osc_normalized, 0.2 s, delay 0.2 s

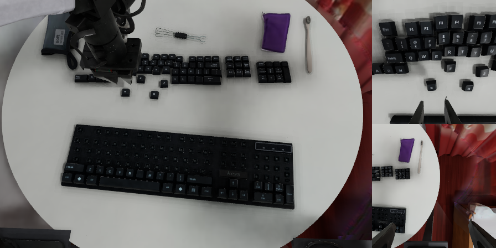R 280 -354 295, 45 2 -89, -1 -100 -3, 92. L 344 136 56, 5 -2 -100, -4 -100 2, 24. Camera 26 -13 535, 42 3 -91, 3 -100 -2

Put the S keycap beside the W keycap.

[0.000, 0.000, 0.000, 0.000, 0.000, 0.000, -1.00, 0.011, -0.043, 0.011, 0.013, -0.003, -0.147, 0.49]
